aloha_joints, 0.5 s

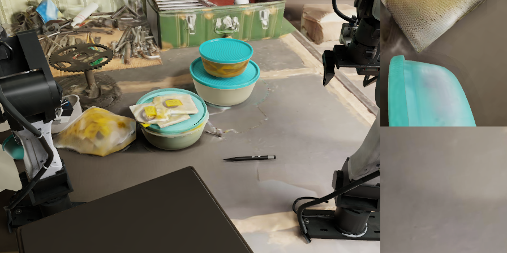R joints -8 74 73 -69 -2 -7, 277 -341 198, 35 0 -94, 0 -100 0, 91. L joints 33 67 39 -47 -1 87, 188 436 63, 21 16 -96, -78 -56 -27, 43. Camera -527 -4 643, 80 4 -59, 5 -100 0
[0.570, 1.165, 0.677, -0.818, -0.017, 1.522, 0.47, -0.136, 1.293, 1.281, -1.205, -0.041, -0.122, 0.99]

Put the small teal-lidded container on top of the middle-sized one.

[0.565, 1.141, 0.755, -0.919, -0.016, 1.521, 0.36, -0.136, 1.293, 1.282, -1.205, -0.041, -0.122, 1.00]
